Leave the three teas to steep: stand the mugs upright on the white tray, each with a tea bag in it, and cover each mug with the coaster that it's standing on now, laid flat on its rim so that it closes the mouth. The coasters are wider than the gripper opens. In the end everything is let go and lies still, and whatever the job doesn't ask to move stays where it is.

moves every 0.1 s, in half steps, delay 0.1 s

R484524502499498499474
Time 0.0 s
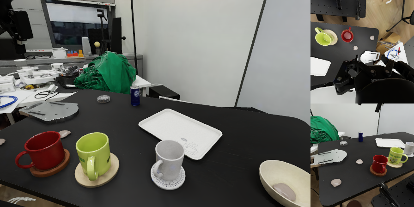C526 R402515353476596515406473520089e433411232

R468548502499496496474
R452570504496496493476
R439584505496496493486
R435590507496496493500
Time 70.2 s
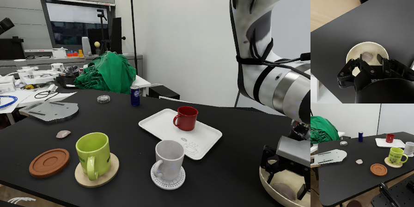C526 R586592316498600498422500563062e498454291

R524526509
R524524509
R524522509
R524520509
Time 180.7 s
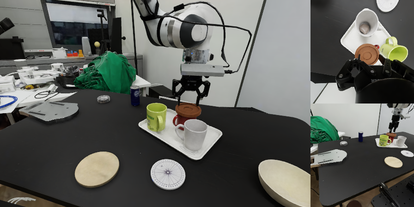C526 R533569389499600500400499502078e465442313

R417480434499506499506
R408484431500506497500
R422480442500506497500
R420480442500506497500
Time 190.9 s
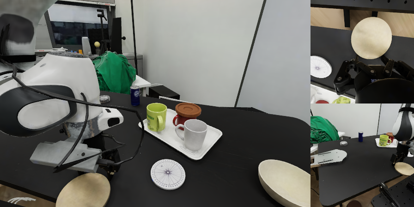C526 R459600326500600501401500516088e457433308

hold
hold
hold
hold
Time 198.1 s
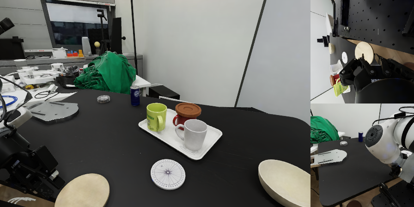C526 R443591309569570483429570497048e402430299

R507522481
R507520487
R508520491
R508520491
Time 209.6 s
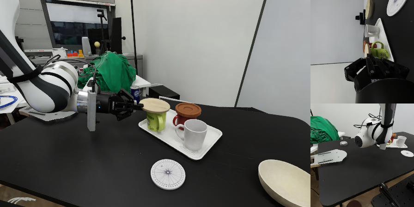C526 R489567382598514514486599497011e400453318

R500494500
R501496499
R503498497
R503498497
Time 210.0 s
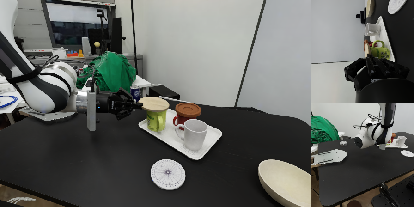C526 R489566383598513515487599498011e400454318

R503498497
R503498497
R503498497
R503498497
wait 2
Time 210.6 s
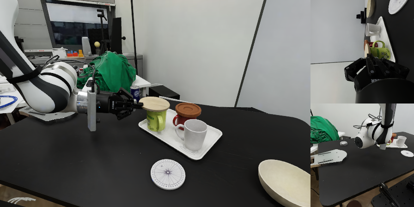C526 R489566382598513515488599498010e399454318

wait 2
R500508500
R504514501499500499490
R504516501
R507520504500500497490
R507522507
R509520511
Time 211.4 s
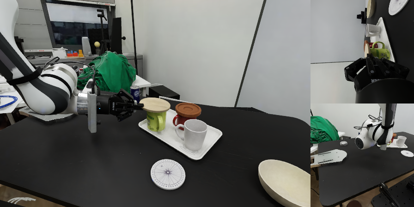C526 R490567382598512515489599497010e399455319

R510518515
R509516514
R509512514
R507512513
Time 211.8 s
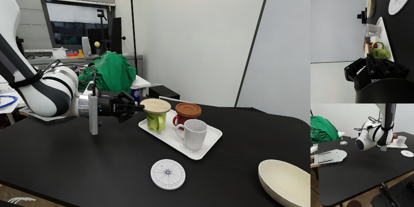C526 R491568382598511515490599497010e399457319

R504510513
R504510513
R506510511
R506510508
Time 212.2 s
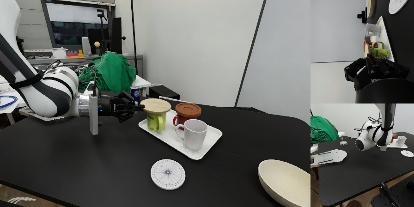C526 R491568382598510516490599498010e399457319

R506510506
R504508504
R501506501
R497504500
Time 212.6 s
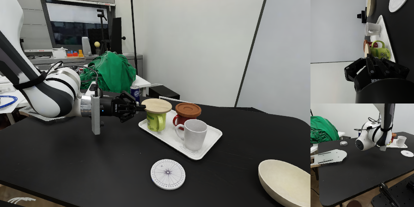C526 R492569383598510515490599498011e399458320

R496504499
R494504497
R494504497
R494504497499500501518
R496504499499500501518
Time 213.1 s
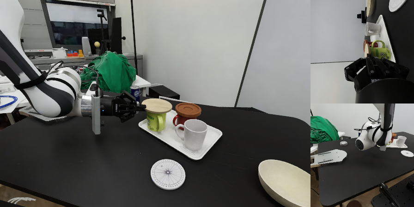C526 R492569384598510515490599498011e399458320

R496504499499500501518
R500498497499502499509
R504496499
R504494499
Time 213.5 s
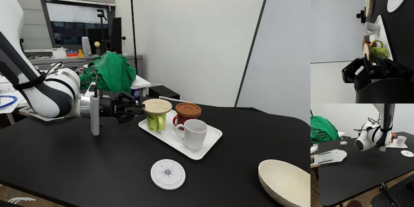C526 R491570383598511516489599498029e399458320

R504494499
R501494499
R501496499
R500496497
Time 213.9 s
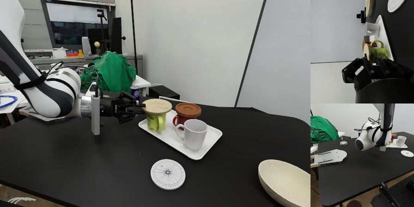C526 R491570384598512515489599497029e400458321

R500496497
R500496497
hold
hold
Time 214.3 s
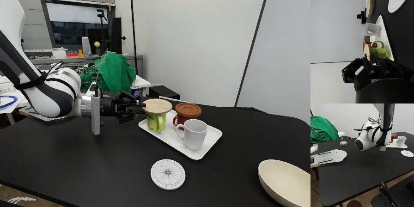C526 R492570383598511515489599497029e400458321

hold
hold
R474500492
R452500487
R456500468504506513540
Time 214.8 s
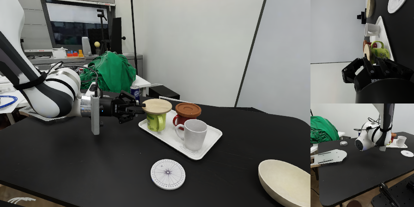C526 R491570383598511514489599497029e399458320

R468496455509512525540
R489490439515518536540
R506488428516522546540
R514492425519526552538
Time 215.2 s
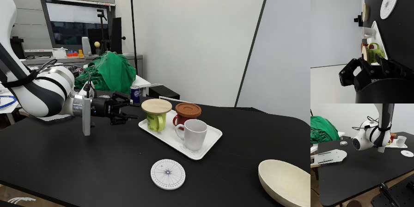C526 R486571379598518509482598501055e400454318

R518494426521528556529
R520496427522528558520
R520498430522528558511
R521500429522528555500
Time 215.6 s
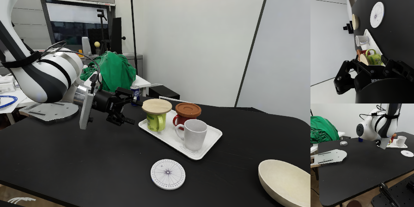C526 R489570371592539499461591512088e409442315

R521502429522528555500
R524504429521528553500
R527506429521526553500
R533506431521526553500
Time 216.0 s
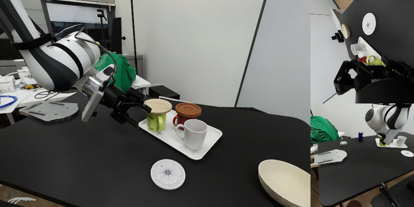C526 R495572363579560492444578528088e421432310

R534506433519526552500
R536506437519526552500
R533506443519524552500
R530506446519524552500
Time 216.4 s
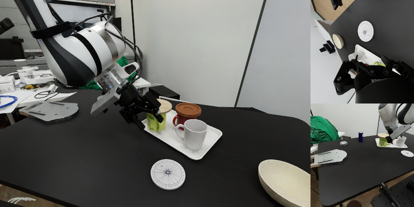C526 R502574355561578488432560542088e434427306

R530504448521524551500
R527504451521524551500
R525504454522524549500
R523504459522522549500
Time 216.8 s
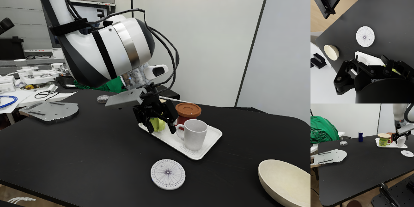C526 R510576348539591488427538557088e447424301

R525504460522522546500
R523506464522522546500
R523510467522522543500
R526534473518518534500
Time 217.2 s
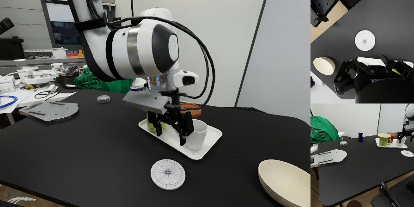C526 R515578342513599494429514569088e461424293

R531554477512512522500
R525564485506508514500
R517574497503504508500
R513574507
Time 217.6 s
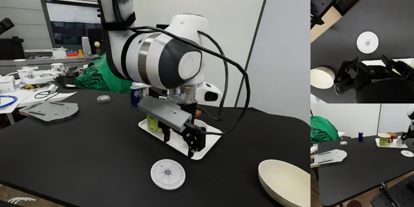C526 R519583337501600499432501574088e472426289

R512566511
R510558510
R511546508
R509538505
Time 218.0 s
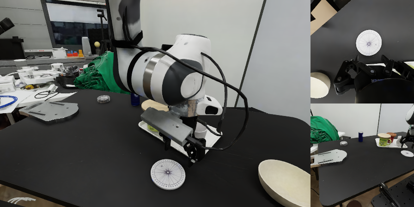C526 R520591338499600499433500574088e477432293

R509532503
R509530503
R508530500
R508530500
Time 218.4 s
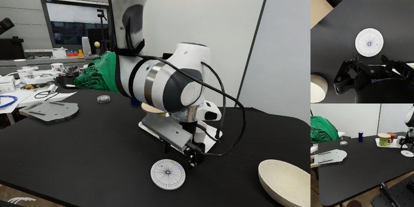C526 R520595339499600499433500574088e479435294

R507526498
R507520498
R507514498
R508510497
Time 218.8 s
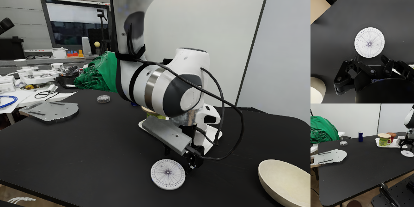C526 R520598339498600500433499574088e481436295

R508508497
R507508496
R504506496
R503504497
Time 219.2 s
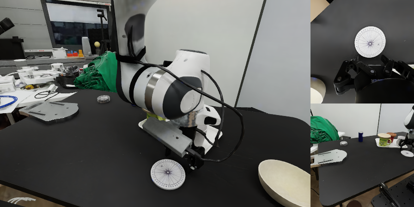C526 R521598339499600500433499574088e481437296

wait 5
R500502500
R500506500
R500506500
R500506500
hold
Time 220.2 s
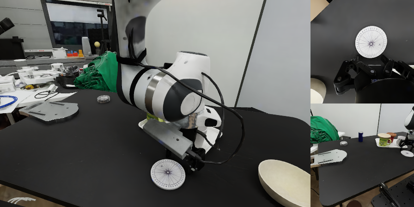C526 R521599338499600500433499574088e482438296

hold
hold
hold
R491490495
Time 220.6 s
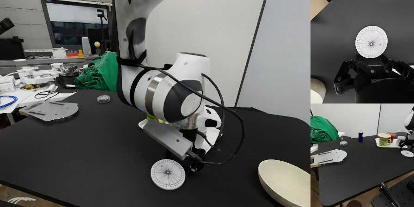C526 R521600338500600500433499574088e482438296

R484478488
R466478478
R446478470
R427478463
R417478459
R413478458
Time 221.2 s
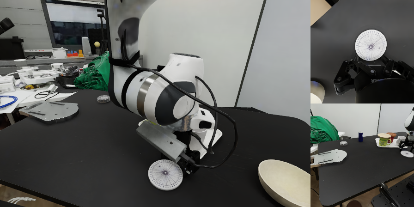C526 R516600336500600501432499573088e480437296

R411478457
R414476456
R414476456499504499500
R414476456
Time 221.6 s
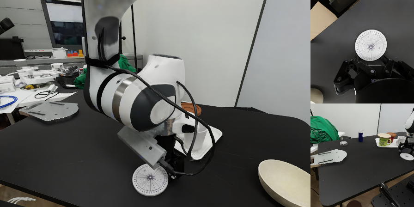C526 R505600332500600500432499573088e476435298

R414476456
R416476458501506499500
R417476459
R420476459
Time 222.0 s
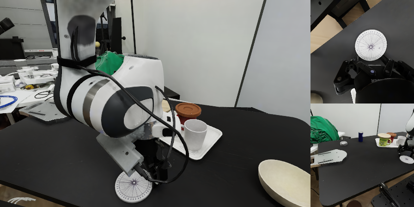C526 R493600327500600500432500574088e472433300

R423478459
R427484460
R431490462
R440492464
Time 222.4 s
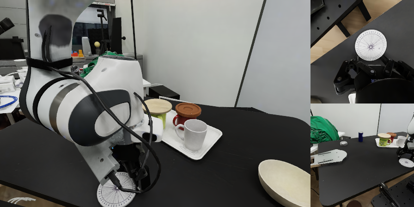C526 R483600323500600501432499574088e468432302

R447494469
R464494474
R467494477
R471496478
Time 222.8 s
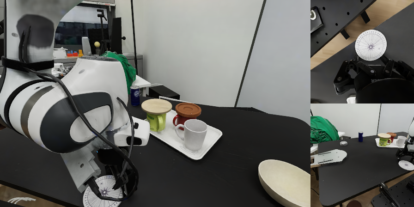C526 R476600320500600501432499574088e465432304

R470496477
R476496479
R477496481
R477496483
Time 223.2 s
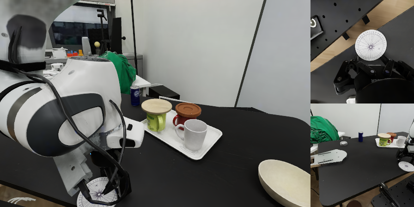C526 R473600319500600501432499574088e464433305

R476496482
R473496482
R473498482
R478498485
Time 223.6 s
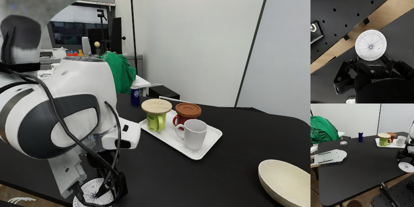C526 R471600318501600501432499574089e463433305

R483496486
R488496489
R488496489
R490496490
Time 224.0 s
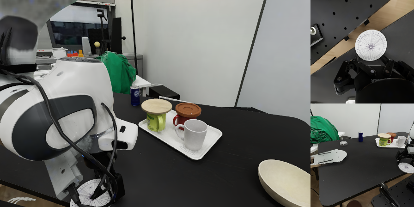C526 R470600317501600501432500574088e462433306

R490496490
R490496490
R491496495
R494496497
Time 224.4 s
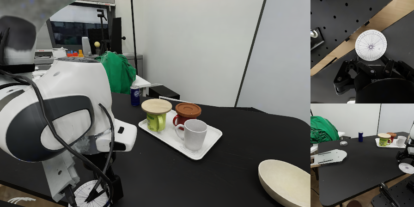C526 R469600316501600501434500575088e462433306

R497496500
R500496503
R500496503
R500496503
R500496503
R503496503
R501496501
R501496501
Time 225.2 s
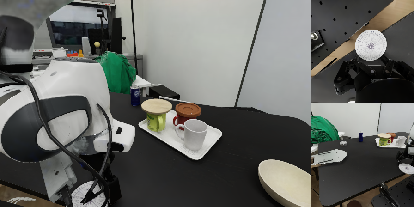C526 R468600316501600501434500575088e461433306

hold
hold
hold
hold
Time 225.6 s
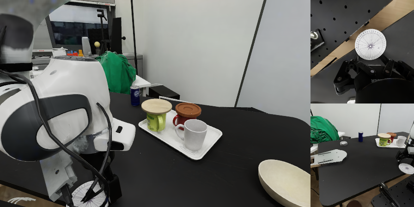C526 R469600316501600501434500575088e461432305

hold
R510482507
R519464515
R517424514499500501460
R517388511500500500460
R513402504500500500460
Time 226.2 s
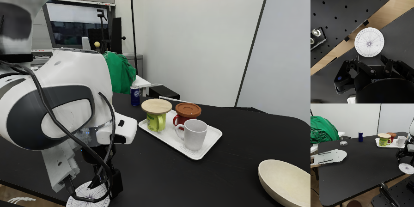C526 R470595318500600500434500575081e459428301

R507428496503500500466
R501460490501498499476
R501486487500498500486
R504498490499498501495
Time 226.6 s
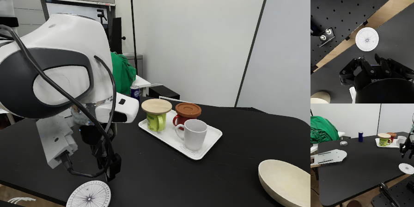C526 R470585319501600501435499576044e453418288

R507502496
R508502500
R508500500
R507500501
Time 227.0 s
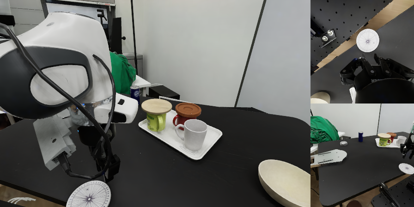C526 R470585318500600501434500575042e453417287

R506500503
R504500504
R501500504
hold
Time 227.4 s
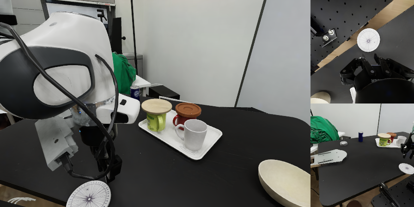C526 R471585318500600501434499575042e453417287

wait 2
R492504503499498501500e497502506
R475508503494494503500e490504513
R449514504489486503500e481506523
R424522502482478505500e470510535
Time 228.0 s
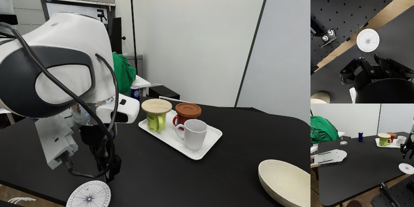C526 R470585318499600499433500575042e452418288

R401530496475468503500e456514546
R391536484467464499500e443520556
R395540471462458494500e431524564
R406540459459454485500e416528567
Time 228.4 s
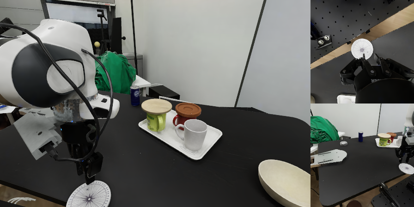C526 R455587316498599486422507563042e446418291

R427538452457450475500e404532566
R450532452460446464500e394534559
R475524459467444454500e384536549
R497516475475444448500e378536538
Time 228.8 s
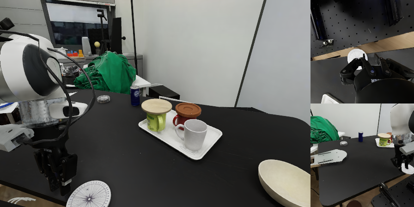C526 R444590309516593467412528537042e434420297

R511508494483446445500e377536527
R520500514493448446500e380536515
R523496528499452449500e388534506
R520494534503456456500e401532502
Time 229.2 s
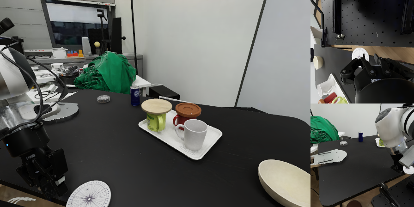C526 R445589307549581469416554510042e419423299

R515496534506464465500e418528499
R509500525505476477500e438524501
R506506514503486486500e458520504
R504508504498492493500
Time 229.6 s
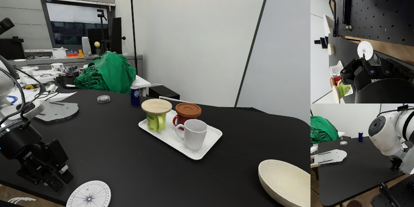C526 R447587312567572481426568499042e410425297

R501510499
R501512496
R497512494
R498512493
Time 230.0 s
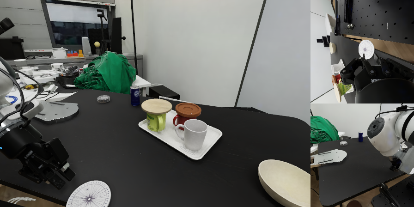C526 R448587313568571482428569498042e408426298

R497512494
R496510496
R496508499
R496506499
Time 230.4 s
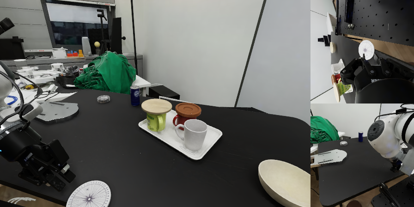C526 R448588313570570483429570496042e407427298

R496504499
hold
hold
hold
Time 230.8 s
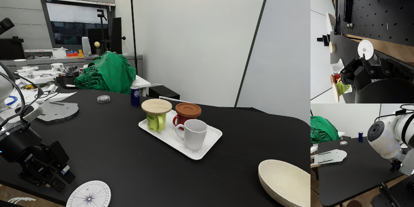C526 R448588313569570483428570496042e406428299

hold
hold
hold
R498506476
R496512458
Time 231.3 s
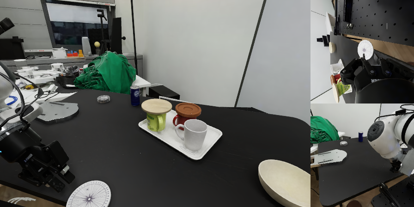C526 R447588313569570482428569497042e406428299

R496512455
R505522457
R509526467
R514530474
